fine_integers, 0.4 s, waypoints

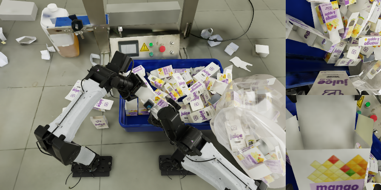R 218 -114 237, 84 18 -50, 48 -66 57, 94. L 276 -26 274, 19 -59 -79, 49 -64 59, 63. Camera -87 -17 875, 49 -3 -87, -2 -100 2
21765,-11433,23668,22528,11381,14016,9384,27618,-2562,27377,23691,7158,104,6315

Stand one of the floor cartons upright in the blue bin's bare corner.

19259,-13101,27004,23211,10821,13545,9442,27990,-1530,26958,24704,6628,987,6124
